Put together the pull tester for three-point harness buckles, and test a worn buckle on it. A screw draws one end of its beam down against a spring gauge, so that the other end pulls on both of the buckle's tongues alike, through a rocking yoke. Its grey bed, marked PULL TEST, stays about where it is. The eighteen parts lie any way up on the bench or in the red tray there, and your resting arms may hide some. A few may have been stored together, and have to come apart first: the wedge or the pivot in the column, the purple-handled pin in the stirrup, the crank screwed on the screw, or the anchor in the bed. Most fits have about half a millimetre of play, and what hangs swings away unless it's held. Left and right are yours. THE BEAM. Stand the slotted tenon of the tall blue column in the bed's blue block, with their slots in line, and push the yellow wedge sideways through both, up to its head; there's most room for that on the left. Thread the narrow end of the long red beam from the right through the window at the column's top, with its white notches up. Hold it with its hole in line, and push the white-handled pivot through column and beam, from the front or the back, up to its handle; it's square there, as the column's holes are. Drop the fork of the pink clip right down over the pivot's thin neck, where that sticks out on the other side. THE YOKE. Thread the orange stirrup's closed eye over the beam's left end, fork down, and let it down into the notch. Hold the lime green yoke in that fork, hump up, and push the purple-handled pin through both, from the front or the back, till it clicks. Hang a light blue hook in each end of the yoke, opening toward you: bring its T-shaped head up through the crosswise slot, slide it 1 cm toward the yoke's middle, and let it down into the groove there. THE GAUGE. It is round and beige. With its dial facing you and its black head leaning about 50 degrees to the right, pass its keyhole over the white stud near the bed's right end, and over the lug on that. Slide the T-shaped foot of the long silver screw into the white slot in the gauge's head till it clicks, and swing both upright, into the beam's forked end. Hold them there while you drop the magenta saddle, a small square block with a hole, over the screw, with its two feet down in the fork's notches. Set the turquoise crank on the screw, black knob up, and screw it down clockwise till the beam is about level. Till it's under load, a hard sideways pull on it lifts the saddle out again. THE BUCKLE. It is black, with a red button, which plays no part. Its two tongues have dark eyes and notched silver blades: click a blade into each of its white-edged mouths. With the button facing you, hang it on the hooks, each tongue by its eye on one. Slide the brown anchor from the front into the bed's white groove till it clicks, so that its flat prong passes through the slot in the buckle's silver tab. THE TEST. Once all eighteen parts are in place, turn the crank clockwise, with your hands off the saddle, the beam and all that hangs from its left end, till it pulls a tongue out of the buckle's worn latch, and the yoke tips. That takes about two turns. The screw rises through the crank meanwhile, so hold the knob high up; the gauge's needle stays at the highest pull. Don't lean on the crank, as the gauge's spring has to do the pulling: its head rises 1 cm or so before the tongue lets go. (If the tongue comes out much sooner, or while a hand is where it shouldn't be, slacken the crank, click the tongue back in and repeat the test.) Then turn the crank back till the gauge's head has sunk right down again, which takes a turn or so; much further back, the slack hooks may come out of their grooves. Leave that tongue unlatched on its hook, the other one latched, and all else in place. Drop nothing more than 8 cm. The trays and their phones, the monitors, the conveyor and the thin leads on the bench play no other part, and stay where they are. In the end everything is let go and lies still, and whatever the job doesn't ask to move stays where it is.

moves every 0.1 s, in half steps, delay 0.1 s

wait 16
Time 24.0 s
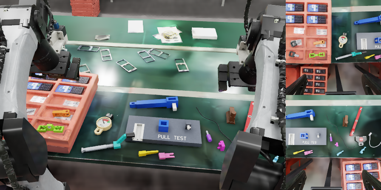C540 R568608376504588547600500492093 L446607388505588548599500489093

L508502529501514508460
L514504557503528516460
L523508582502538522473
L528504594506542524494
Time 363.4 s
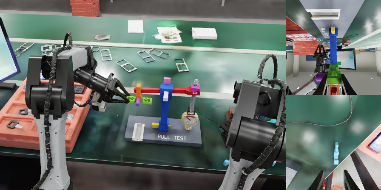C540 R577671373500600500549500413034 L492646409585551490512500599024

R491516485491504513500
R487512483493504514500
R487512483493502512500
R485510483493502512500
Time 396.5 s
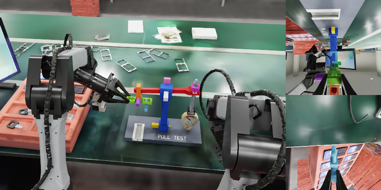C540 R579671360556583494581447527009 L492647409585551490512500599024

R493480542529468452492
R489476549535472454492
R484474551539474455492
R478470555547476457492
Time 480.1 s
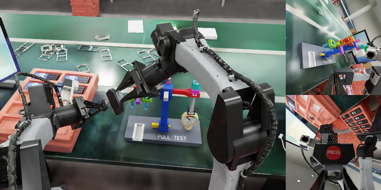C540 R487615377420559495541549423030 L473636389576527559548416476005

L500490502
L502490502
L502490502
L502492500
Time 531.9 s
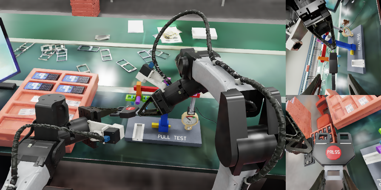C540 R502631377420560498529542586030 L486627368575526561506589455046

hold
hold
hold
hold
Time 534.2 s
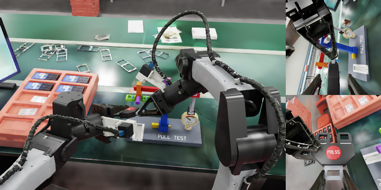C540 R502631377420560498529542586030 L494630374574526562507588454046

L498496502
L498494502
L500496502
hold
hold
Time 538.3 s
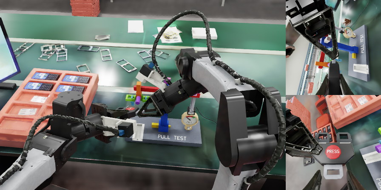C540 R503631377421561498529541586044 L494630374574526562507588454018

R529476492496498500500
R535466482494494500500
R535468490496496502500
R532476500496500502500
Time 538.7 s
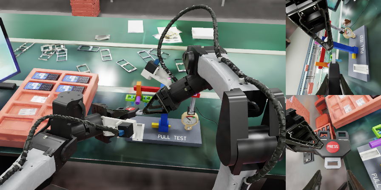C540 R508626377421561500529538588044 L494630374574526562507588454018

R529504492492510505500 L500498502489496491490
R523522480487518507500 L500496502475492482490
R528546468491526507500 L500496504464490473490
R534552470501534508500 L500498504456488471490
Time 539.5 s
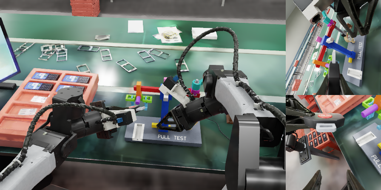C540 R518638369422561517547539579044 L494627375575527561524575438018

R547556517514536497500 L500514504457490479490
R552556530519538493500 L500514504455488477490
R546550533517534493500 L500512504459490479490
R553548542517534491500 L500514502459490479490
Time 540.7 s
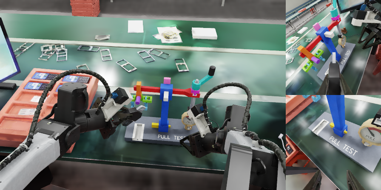C540 R541661378450560562584516552044 L495632377576535555548528417018

R570508555521536491500 L500518500459490481490
R576502561523538490500 L500520498455490481490
R568498555521534491500 L498520498461492483490
R574492557523536492500 L498522500457490483490
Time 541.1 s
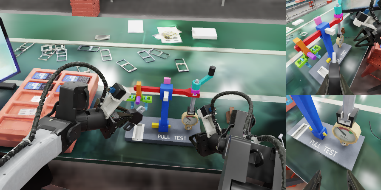C540 R551665385466557575593508537044 L495634378576538552553508416018

R580486560525538490500 L500524498455490481490
R573486553523534492500 L500520496461492483490
R577484553525536492500 L500522496459490483490
R582476558529538492500 L498522496457490483490
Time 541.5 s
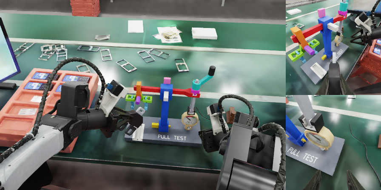C540 R561665391480552583597501523044 L495636378577540549557490418018

R577478551526536494500 L500522496459492485490
R581472554528536494500 L498524498457492485490
R586466558530538494500 L498524496455490483490
R581468554528536494500 L498522494459492485490
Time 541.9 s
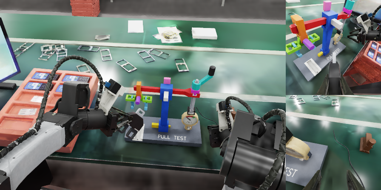C540 R570666397495546589600498507044 L494638379578543546559473424018

R584468560530536494500 L501524492457490485490
R590460568536538494500 L501526492455490483490
R584462564534534494500 L500524494459492485490
R578480559528532498500 L498526494455490485490
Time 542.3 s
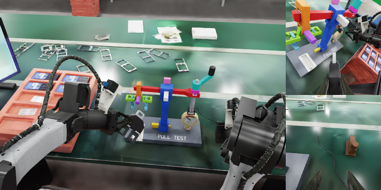C540 R579667403507540592600497494044 L494641379579545543560459431018

R574496557524530500500 L498526494451490483490
R559500548520524501500 L499522492457492485490
R544520537512518503500 L499524492453490485490
R530526528508514503500 L501524490453490485490
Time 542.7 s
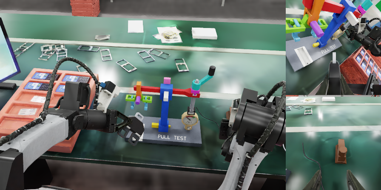C540 R586672409515537592599498484044 L494644380580547538560443444018

R524524526508510503500 L501520490459492487490
R519510519508508501500 L499524490453490485490
R517490515510508499500 L499524490449490483490
R515480517512506499500 L499528492441486482490
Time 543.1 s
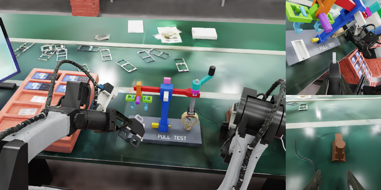C540 R587677410516538591598499483044 L494646380581548535559432456018

R513482515510506499500 L499528490437486480490
R513484513510506499500 L499526488437486480490
R513486513510506499500 L499526488435486480490
R511488511508504501500 L499526488435486482490
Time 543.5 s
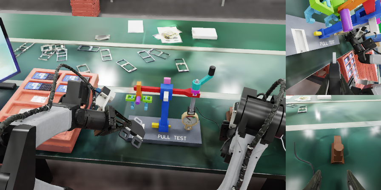C540 R588675411518535592598499481044 L493649381582549529556419479018

R508496507 L501524488433484481490
R504498502 L499524488433484481490
L499522488433484481490
L499522488431484481490
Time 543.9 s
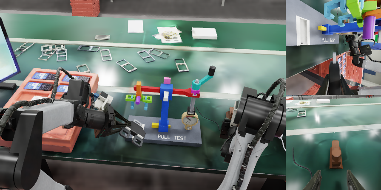C540 R589674412519533592598500480044 L493652383583550524550414505018

L501522488431484481490
L501520488431484483490
L501520488429484483490
L501516484443488486490
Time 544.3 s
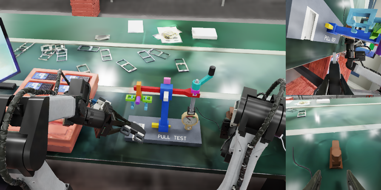C540 R589674412519533592598500480044 L493654385585550518543416533018

L501512480457492489490
L502510474468496492490
L502508476474498494490
L502508476478498495490
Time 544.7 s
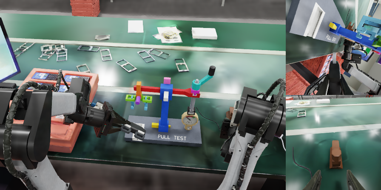C540 R589674412519533592598500480044 L493654385585549517540417539018

L501508478478500495490
L501508480482500495490
L501508484486500497490
L501504490492500499490
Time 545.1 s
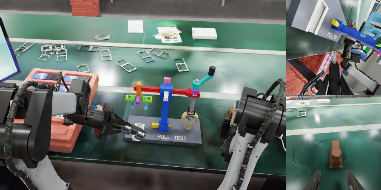C540 R589674412519533592598500480044 L493655383586549513538420546018

L500504494
L500504496
hold
hold
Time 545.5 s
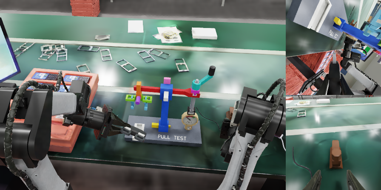C540 R589674412519534592598500480044 L493655383586549512538421548018

hold
L500506504486496497490
L499510510470490496490
L499510516456486493490
L499504522452484493490
L498500524450482495490
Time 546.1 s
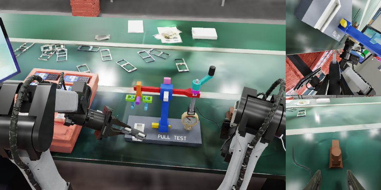C540 R589674412519534592598500480044 L493658384587549508534429562018

L499502522448482494490
L499504520444482496490
L499506520442482496490
L501506518442482498490
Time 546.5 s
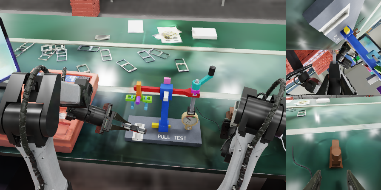C540 R589674412519534592598500480044 L493659389587549504527446580018

L503506516442482498490
L503508514440482500490
L505508516440482502490
L505510516438482504490
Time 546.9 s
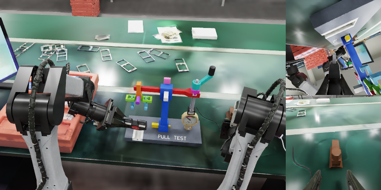C540 R589674412519534592598500480044 L493661394587549499519468593018

L507510515437482506490
L509512515447488506490
L509514511460492505490
L509516509470496506490
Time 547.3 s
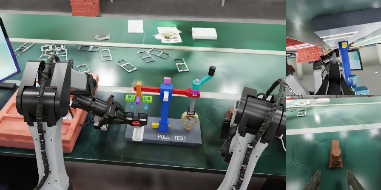C540 R589674412519534592598500480044 L493662399587549495512490599018

L506512498478498504490
L504506498484500505490
L504502500488500505490
L504500502490500505490
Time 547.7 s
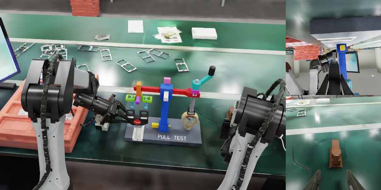C540 R589674412519534592598500480044 L494662401587549493511495599018

L504504504490500503490
L504508504490502503490
L504510502490502503490
L504508496492502503490
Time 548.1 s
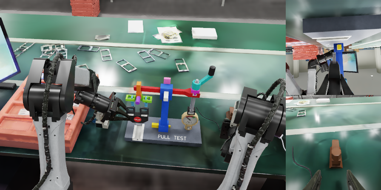C540 R589674412519534592598500480044 L494663404587549493510496599018

L505506490492502503490
L503504490492502503490
L503504490492502503490
L503504490492502503490
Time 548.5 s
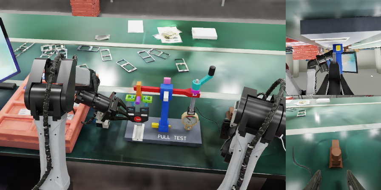C540 R589674412519534592598500480044 L494663404587549493510497599018

L503506490494502504490
L501506492
L500504496
L498504500
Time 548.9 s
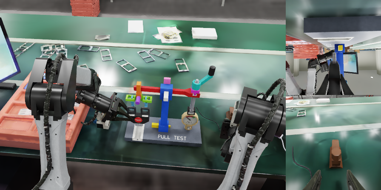C540 R589674412519534592598500480044 L495663402586549491511499599018

hold
hold
hold
hold
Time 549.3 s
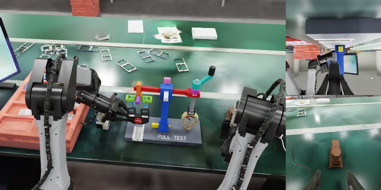C540 R589674412519534592598500480044 L495663402586550490511500599018

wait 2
R503502516
R506506530500498500500 L502498504
R506508528 L502498504
R502514524 L502500506
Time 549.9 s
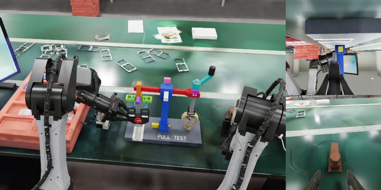C540 R591674416519532593598500480044 L495663403586550491511499599018

R499520518 L502502504
R499520518
R499514518 L500502502
R497508518 L500502502
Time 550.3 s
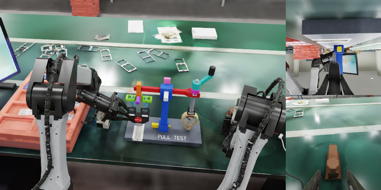C540 R592677418519533592598500480044 L495663404586550491511499599018

R497506518 L502502504
R495510518
R493514518
R491514515
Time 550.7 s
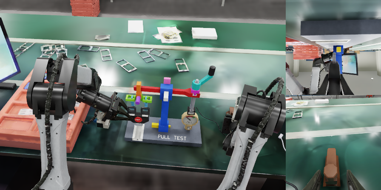C540 R593677421519533593598500480044 L495664404586550490511499599018

R487510511
R488508505
R488506503
R488506503
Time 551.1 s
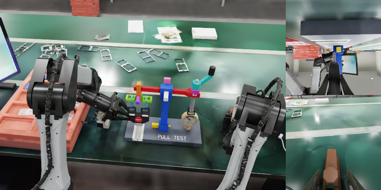C540 R593678422519533592598500480044 L495664404586550490511499599018

R490506503
R490506503
R494504502
hold
hold
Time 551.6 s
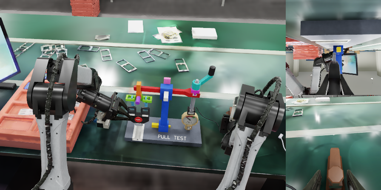C540 R592679422518534592598500481044 L495664404586550490511500599018

hold
R502498500 L500498502
R502498500 L500498506
R502498500500500500460 L501498508
R502500498500500500460 L501498508
R502500498500500500477 L502498506
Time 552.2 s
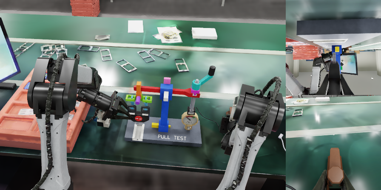C540 R592679422518534592598500480018 L495664406586550491511498599018

R502500498500500500483 L500498506
R502500498500500500483 L500500506
R502500498500500500483 L500500506
L500500506
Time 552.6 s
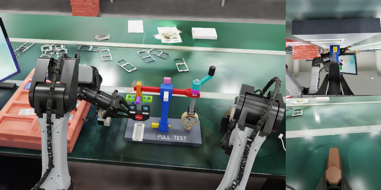C540 R592679422518534592598500480018 L495664407586550491511499599018

L500500506
hold
hold
hold
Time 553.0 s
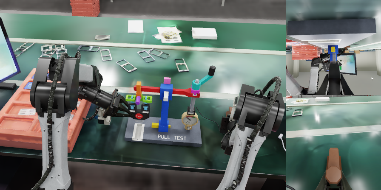C540 R592679422518534592598500480018 L495664408586550491511499599018

hold
hold
hold
hold
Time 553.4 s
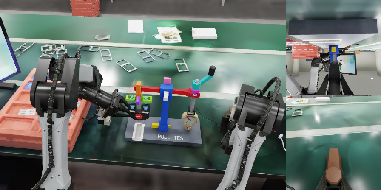C540 R592679422518534592598500480018 L495664408586550490511500599018

hold
R500492500 L500502502
R500484500 L500506502
R491480485496496502490 L500508502
R480474473492490505490 L498506502
R471460452492488503490 L498506502
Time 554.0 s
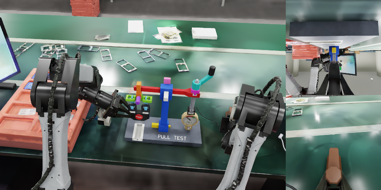C540 R591678420517537591598501481018 L495664408586550490511501599018

R468444440496488502490 L498506502
R477450456502490500490 L500506502
R471462454500492500490 L500508502
R464476445496490500490 L500508502
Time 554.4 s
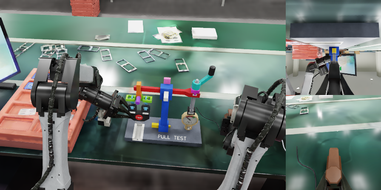C540 R586672411513540591599503485018 L495665408586550490511501599018

R456484435494490502490 L498506502
R454476435494490500490 L498506502
R452478437494492502490 L500508500
R448484432492492501490 L498508500
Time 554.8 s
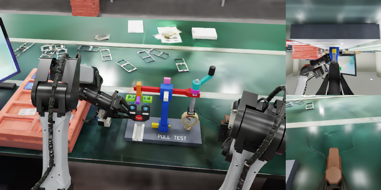C540 R580670400510545589599504487018 L495665408586550489511501599018

R443490430490492503490 L498508500
R439498430488492503490 L498508500
R437504430486492503490 L498508500
R439498430486496501490 L498508500
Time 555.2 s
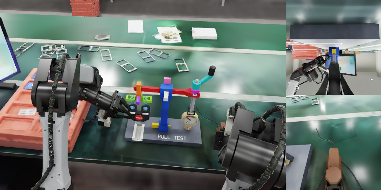C540 R572669390507549587599505490018 L495665408586550490511501599018

R441494430488502497490 L498506498
R454494445490504497490 L498506498
R458482463500506496490 L498504498
R462470475508508497490
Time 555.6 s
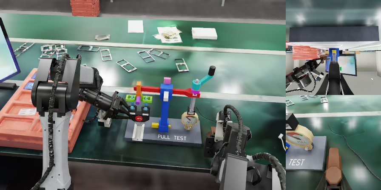C540 R563664382506549587600502492018 L495666408586550490512500599018

R457450483518508495490
R448446492524506498490
R444452500524506500490
R440464504522504503490
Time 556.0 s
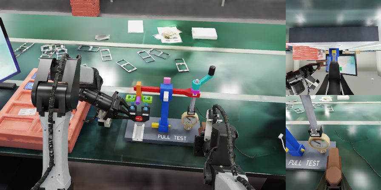C540 R551656381503539592600501497018 L495666408586550490512499599018

R468470504520508503490
R467466508522508505490
R455464511523506510490
R429462513525500512490
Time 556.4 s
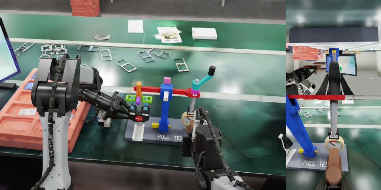C540 R539656381498535594600502502018 L495666408586550490512499599018

R449464511523504512490
R455468511521506511490
R451472511519506511490
R429476509517502511490
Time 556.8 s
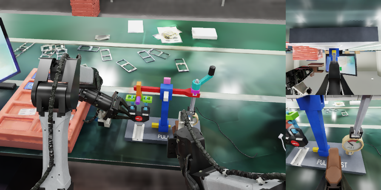C540 R528659381493535593600502506018 L495666408586550490512499599018

R447470510517504513490
R451466515519508513490
R444462520521510515490
R439470518519508513490
